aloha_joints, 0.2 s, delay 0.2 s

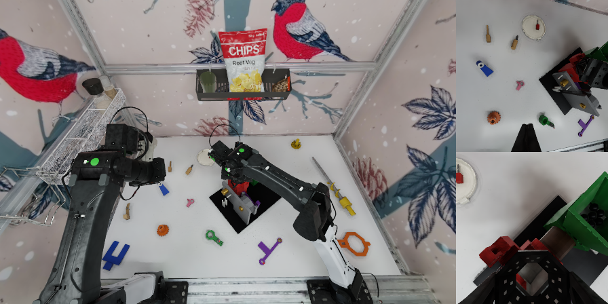R joints 48 133 132 -74 27 52, 392 19 141, 47 -12 -87, -15 -99 5, 74. L joints 0 75 94 -78 13 -8, 288 271 300, 49 -22 -84, 0 -97 25, 0. Camera -51 62 798, 65 0 -76, -1 -100 -1
[-0.001, 1.303, 1.632, -1.357, 0.220, -0.133, 0.00, 0.843, 2.324, 2.304, -1.294, 0.465, 0.913, 0.84]

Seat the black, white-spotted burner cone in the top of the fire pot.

[-0.001, 1.303, 1.632, -1.357, 0.220, -0.133, 0.00, 0.844, 2.324, 2.306, -1.295, 0.467, 0.912, 1.00]
